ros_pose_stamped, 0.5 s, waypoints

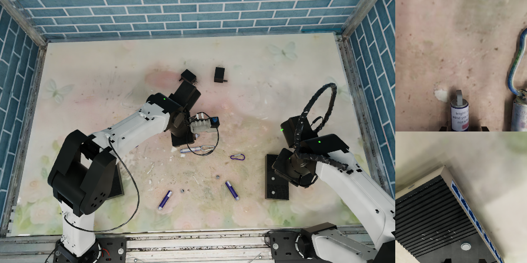R 195 -261 55, 0 1 -100, -58 -82 0, 20. L 333 19 16, 2 -23 -97, -99 -11 1, 24. Camera 52 -13 828, 35 0 -94, -3 -100 -2
right_pose: {position: {x: 0.1946, y: -0.2612, z: 0.0550}, orientation: {x: -0.953, y: 0.302, z: 0.002, w: 0.003}}
right_gripper: {position: 0.0198}
left_pose: {position: {x: 0.3328, y: 0.0190, z: 0.0164}, orientation: {x: 0.741, y: -0.661, z: 0.084, w: 0.082}}
left_gripper: {position: 0.0242}

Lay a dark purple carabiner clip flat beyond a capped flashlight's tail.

right_pose: {position: {x: 0.1947, y: -0.2614, z: 0.0550}, orientation: {x: -0.953, y: 0.302, z: 0.002, w: 0.002}}
right_gripper: {position: 0.0210}
left_pose: {position: {x: 0.3731, y: 0.0681, z: 0.0600}, orientation: {x: 0.887, y: -0.452, z: 0.079, w: 0.057}}
left_gripper: {position: 0.0407}
